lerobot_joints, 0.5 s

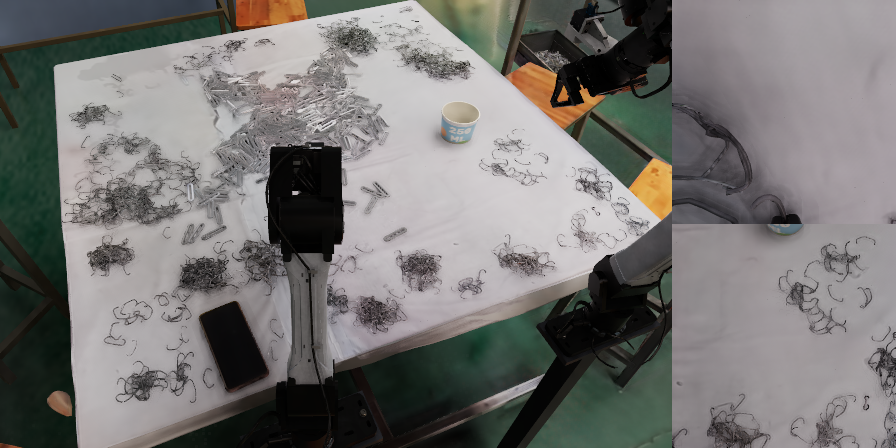R joints -12 76 98 -82 -6 -11, 277 -325 323, 50 -1 -86, 0 -100 1, 95. L joints -21 118 79 -51 0 3, 350 145 13, 1 0 -100, -40 -91 0, 3. Camera -293 356 847, 62 -25 -74, -36 -93 0
{"right_j1.pos": -12.3, "right_j2.pos": 75.6, "right_j3.pos": 97.8, "right_j4.pos": -82.4, "right_j5.pos": -5.7, "right_j6.pos": -11.2, "right_grip.pos": 100, "left_j1.pos": -21.0, "left_j2.pos": 118.1, "left_j3.pos": 79.5, "left_j4.pos": -51.2, "left_j5.pos": 0.2, "left_j6.pos": 2.5, "left_grip.pos": 3}

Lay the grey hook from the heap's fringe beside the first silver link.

{"right_j1.pos": -12.3, "right_j2.pos": 75.6, "right_j3.pos": 97.8, "right_j4.pos": -82.4, "right_j5.pos": -5.7, "right_j6.pos": -11.2, "right_grip.pos": 100, "left_j1.pos": -27.0, "left_j2.pos": 117.5, "left_j3.pos": 93.1, "left_j4.pos": -64.6, "left_j5.pos": 0.6, "left_j6.pos": 8.5, "left_grip.pos": 0}
